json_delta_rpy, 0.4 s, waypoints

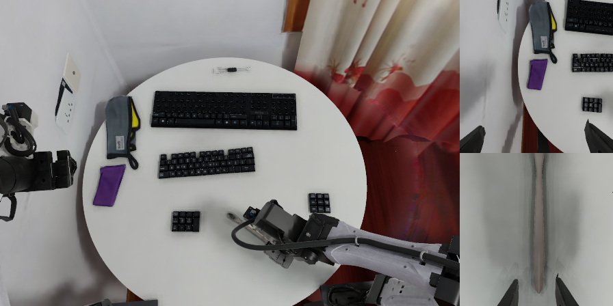R 157 -93 31, 16 20 -97, 77 -64 0, 32. L 281 351 312, 48 -1 -88, -1 -100 1, 92. Camera -2 17 905, 43 -2 -90, -8 -100 -2

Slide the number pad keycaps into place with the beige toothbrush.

{"right": {"position": {"x": -0.5, "y": -0.5, "z": -19.7}, "rotation": {"roll": -0.2, "pitch": 0.2, "yaw": 0.1}}, "left": {"position": {"x": 0.0, "y": 0.0, "z": 0.1}}}
